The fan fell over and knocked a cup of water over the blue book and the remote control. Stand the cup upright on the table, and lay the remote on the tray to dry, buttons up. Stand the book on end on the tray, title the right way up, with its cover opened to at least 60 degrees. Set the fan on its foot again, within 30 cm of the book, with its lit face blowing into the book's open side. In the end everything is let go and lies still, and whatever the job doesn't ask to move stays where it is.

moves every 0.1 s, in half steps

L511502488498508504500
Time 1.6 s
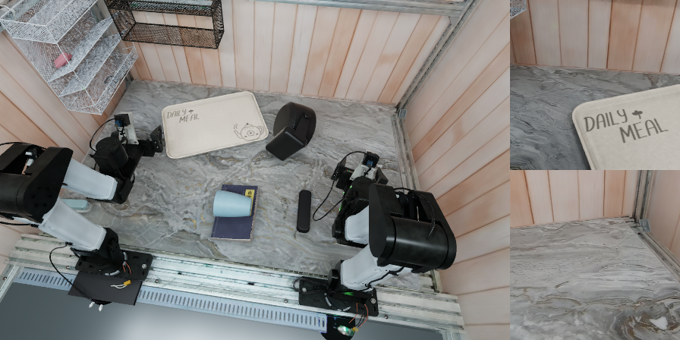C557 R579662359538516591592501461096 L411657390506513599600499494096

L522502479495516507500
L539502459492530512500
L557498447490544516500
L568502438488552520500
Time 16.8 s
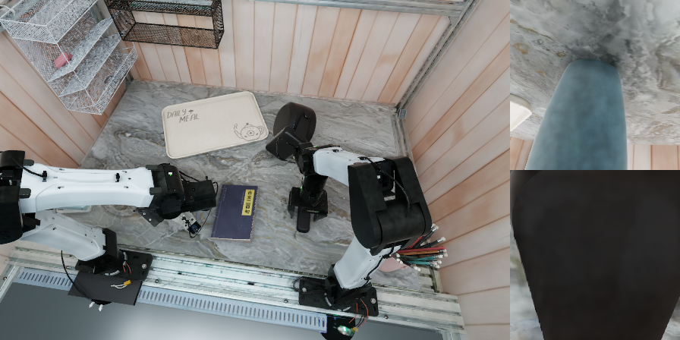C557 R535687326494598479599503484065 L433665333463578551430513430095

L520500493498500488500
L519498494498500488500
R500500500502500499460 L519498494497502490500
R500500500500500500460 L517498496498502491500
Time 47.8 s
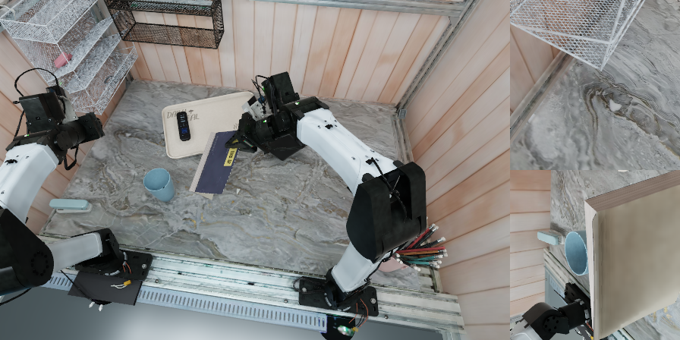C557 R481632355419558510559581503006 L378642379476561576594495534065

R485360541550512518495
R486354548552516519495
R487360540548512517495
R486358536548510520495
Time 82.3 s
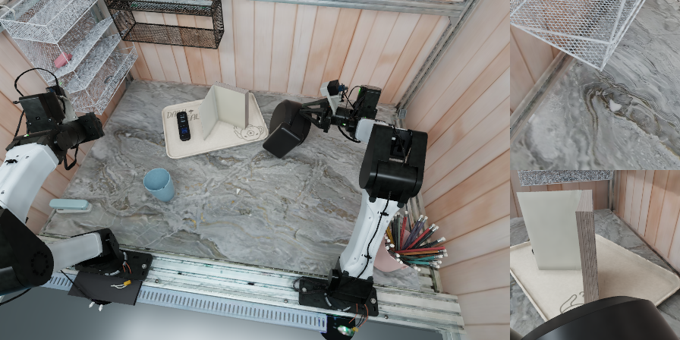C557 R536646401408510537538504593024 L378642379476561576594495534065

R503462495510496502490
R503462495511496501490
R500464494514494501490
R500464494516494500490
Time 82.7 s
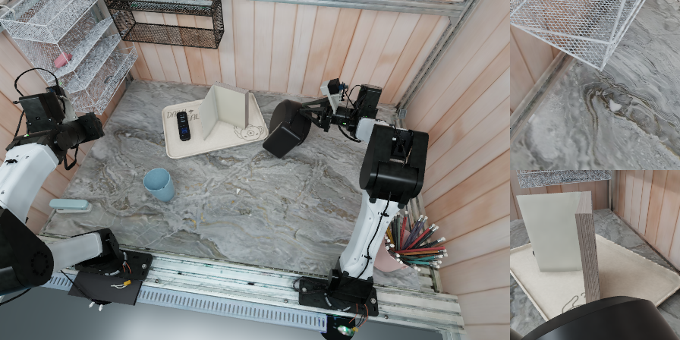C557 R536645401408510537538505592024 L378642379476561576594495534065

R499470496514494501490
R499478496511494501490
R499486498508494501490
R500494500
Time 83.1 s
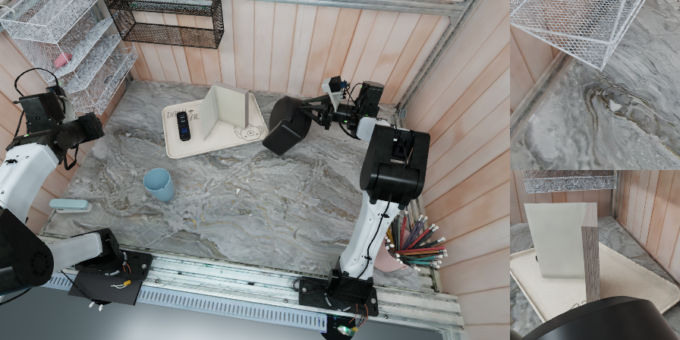C557 R536642400407507535536501593024 L378642379476561576594495534065

hold
R501504502
R501508502
R501508502
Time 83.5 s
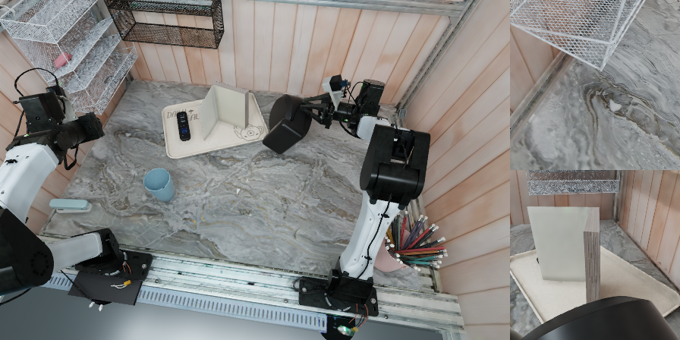C557 R536641400406507535535499594024 L378642379476561576594495534065

R501492502
R501476502
R501460502505504496490
R500448503515504493490
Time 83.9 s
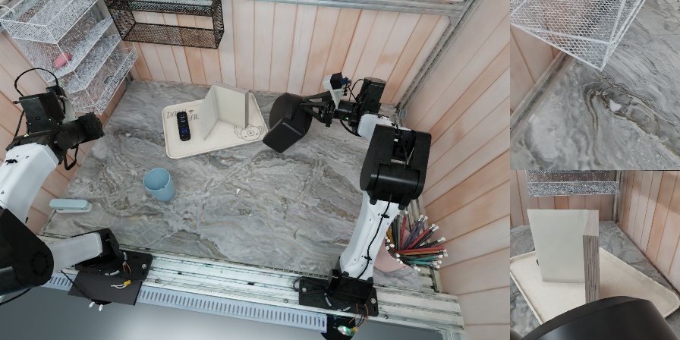C557 R536638400406507534534498594024 L378642379476561576594495534065

R500450503527506488490
R499458508534508484490
R500472513539508481490
R501480517542510478490
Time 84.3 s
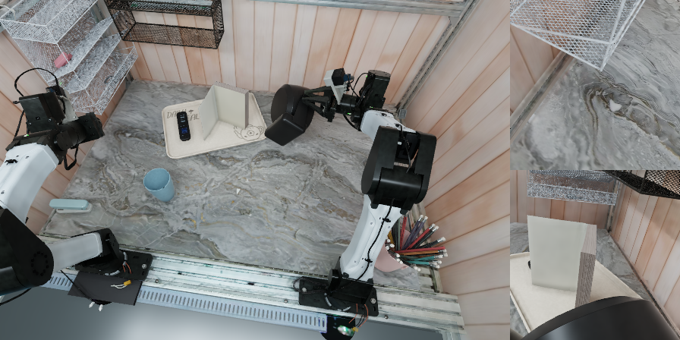C557 R536632400407507535534482592024 L378642379476561576594495534065

R503484519546512477490
R501484517547514476490
R501484517550514476490
R500488516552514475490
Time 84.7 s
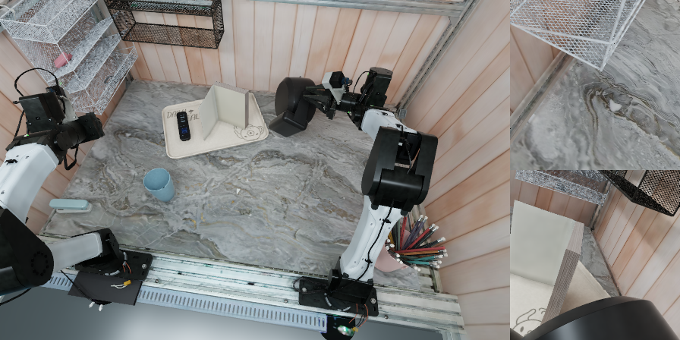C557 R536630401408507539534462586024 L378642379476561576594495534065

R498496513553514473490
R498506513551514473490
R495512512552514472490
R495512512555514472490
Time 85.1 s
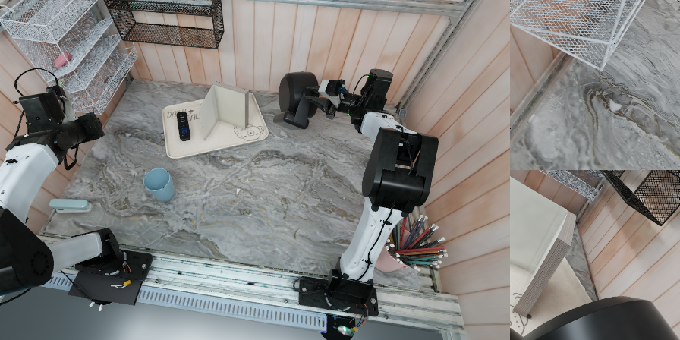C557 R537632402410508543531443576024 L378642379476561576594495534065

R493512514556516471490
R492512512559516471490
R493514514561516470490
R495514512562514468490
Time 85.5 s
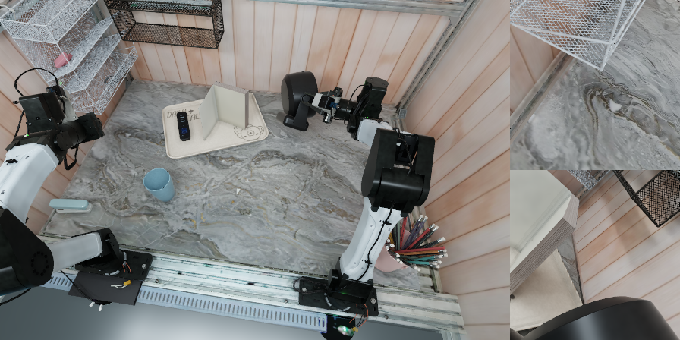C557 R536637401412509547527428564024 L378642379476561576594495534065

R496516514565516469490
R498522513567516467490
R498530513567516467490
R496538514565518466490
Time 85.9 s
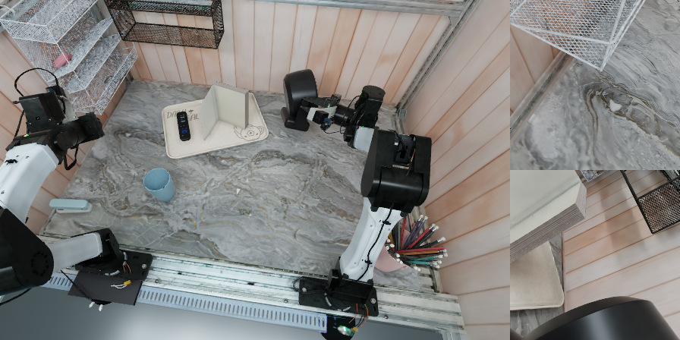C557 R536640400414508551519413546024 L378642379476561576594495534065

R497546515565518466490
R499556517565520466490
R500566518562520468490
R501570517559520468490
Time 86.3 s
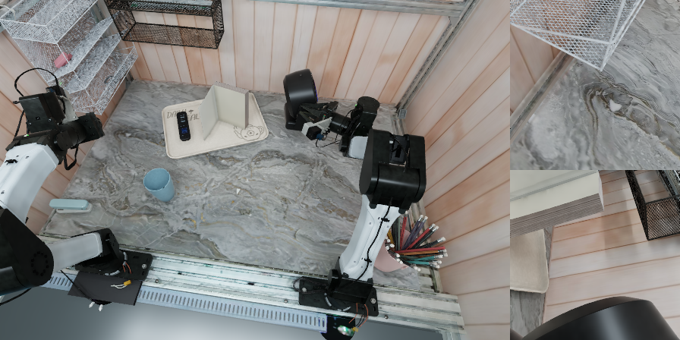C557 R535647400416506554509404525024 L378642379476561576594495534065

R503568516553520473490
R502562514549518474490
R503540516541516481490
R500536516534516484490
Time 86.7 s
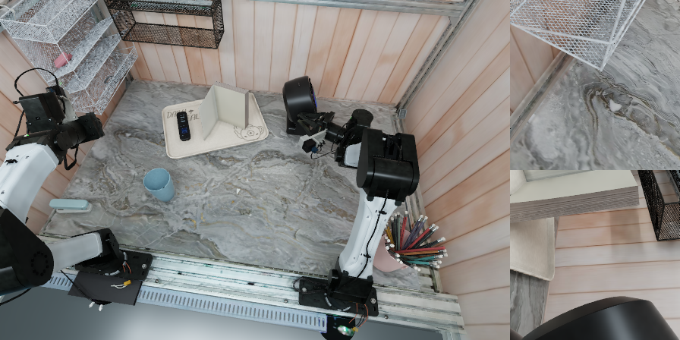C557 R536656400417505556503401515024 L378642379476561576594495534065

R500534516531516487490
R502538514527516488490
R500534513522514489490
R502534512519514492490
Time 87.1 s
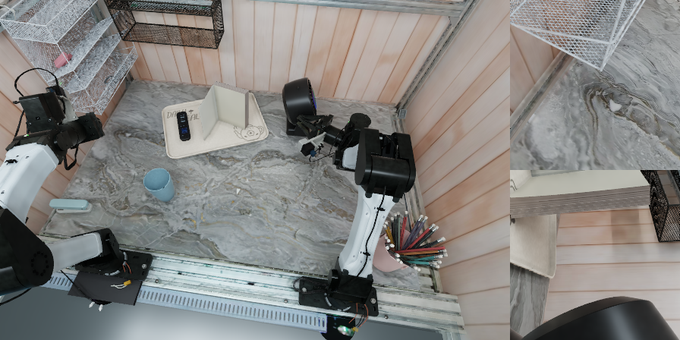C557 R536659400418505556502401511024 L378642379476561576594495534065

R502530512519514492490
R502532512521514490490
R502534512519514492490
R502534512519514492490
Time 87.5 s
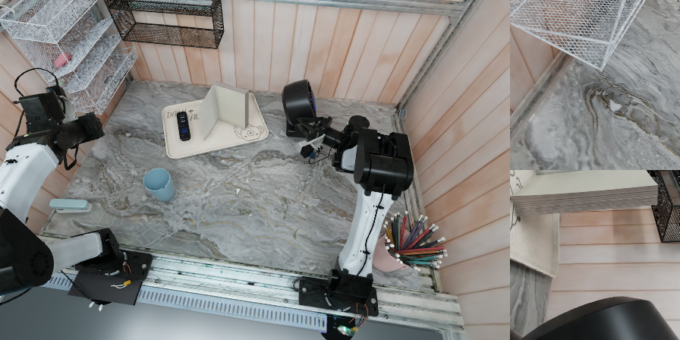C557 R536661400418504556501400509024 L378642379476561576594495534065

R502534512516514491490
R501532510515514493490
R502528512513514494490
R502528512513514494490
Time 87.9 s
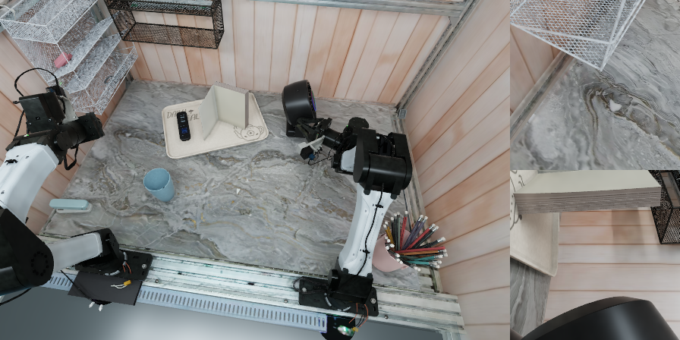C557 R536662400418503557501400507024 L378642379476561576594495534065

R502526512510514494490
R501524510510514494490
R502524512510514494490
R501522510509514495490
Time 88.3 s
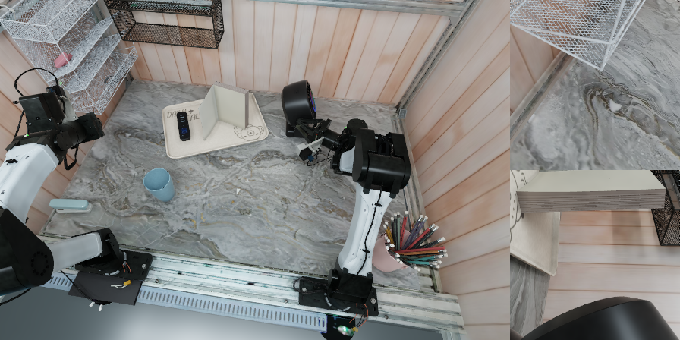C557 R535664401418503557499400503024 L378642379476561576594495534065

R502518509506512498490
R506510508502512499490
R508508506498508501490
R510508505497506500490
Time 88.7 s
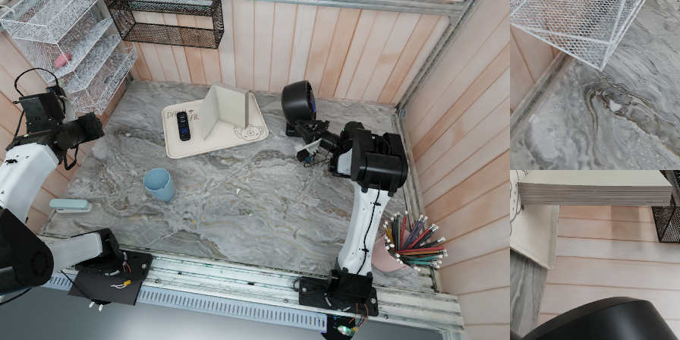C557 R535665401420502560498400500024 L378642379476561576594495534065

R508508504
R506506500
R503508500
R503508500
R503506500
R503506500
R500506500
R499506498
R499506498
R500506500
R500506500
R500506500
R500506500
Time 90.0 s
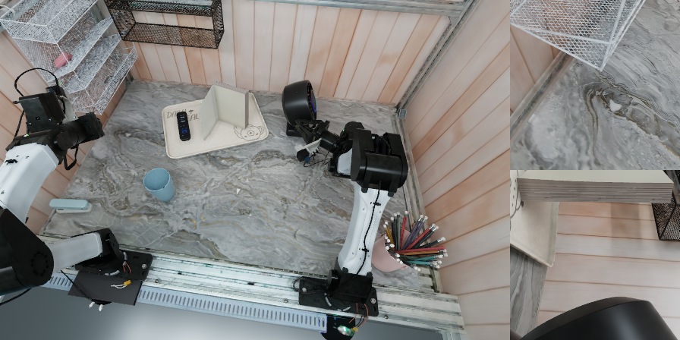C557 R535665401421502561498400500024 L378642379476561576594495534065

R500506500
R500506500
R500506500
R500506500
R500506500
R500504500496500501523
R500504500496500501523
R499502498494500502520
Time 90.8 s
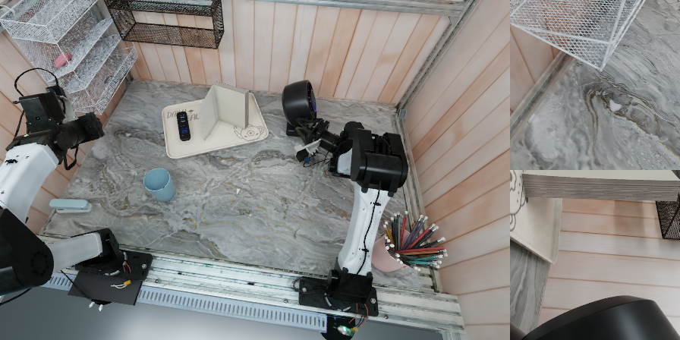C557 R535666402421503562496400500045 L378642379476561576594495534065

R497496497495498504500
R495492488
R494490481
R494490468500502506500
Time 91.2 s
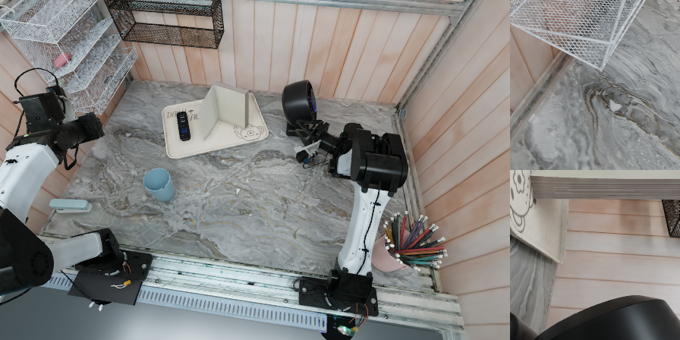C557 R535668401422505562496400503045 L378642379476561576594495534065

R492484460500508506500
R492474462501520507500
R494466471502530509500
R490462482501540510500
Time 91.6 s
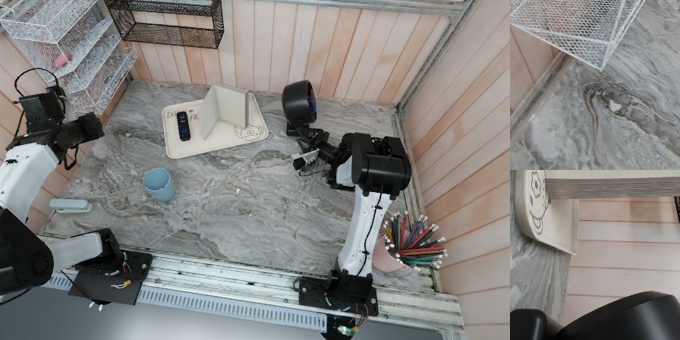C557 R535670394430508571497400509045 L378642379476561576594495534065

R491462489500546513500
R495460494499552514500
R502458499500556516500
R506460500501558517500
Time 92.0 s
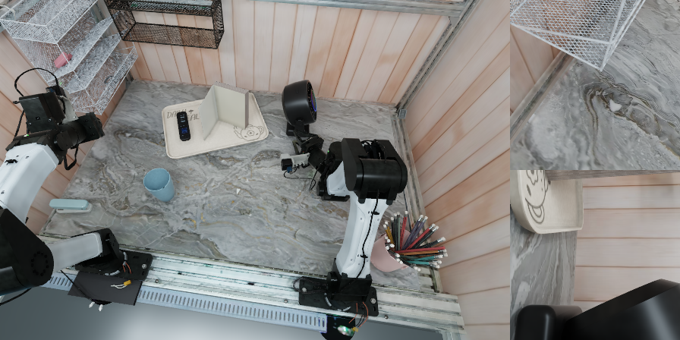C557 R532670392448512585501401514045 L378642379476561576594495534065

R508460501503560519500
R512460498504562517500
R513458494506562519500
R516456494508564519500
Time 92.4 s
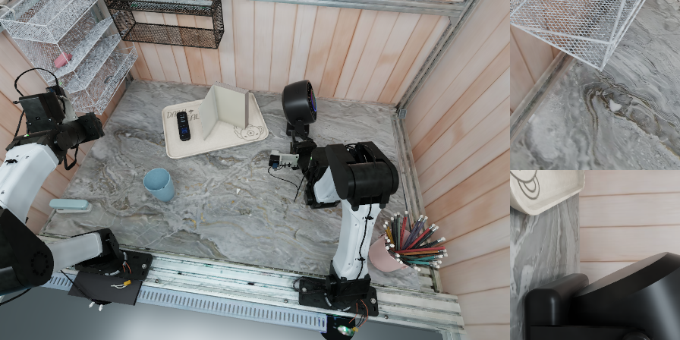C557 R531670390473515595506402517045 L378642379476561576594495534065

R518458493510564521500
R519460492511564522500
R519462489511564522500
R520464486514566522500
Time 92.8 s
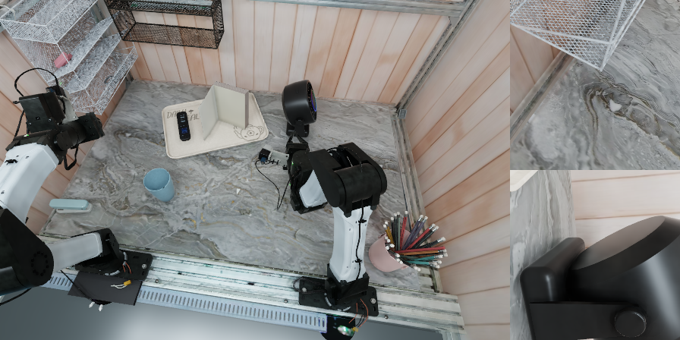C557 R530669388501515599511402515045 L378642379476561576594495534065

R520464486515566521500
R517462489518566521500
R518468487518566521500
R518480490515548518500
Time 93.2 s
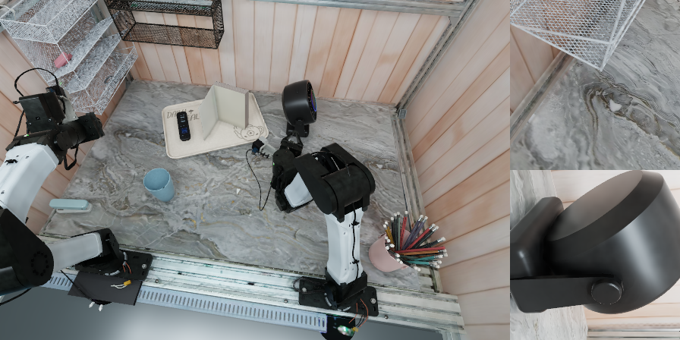C557 R530664387529510595516402506045 L378642379476561576594495534065

R516492491511530517500
R516500494509516514500
R504498499510508515500
R498496501512502514500
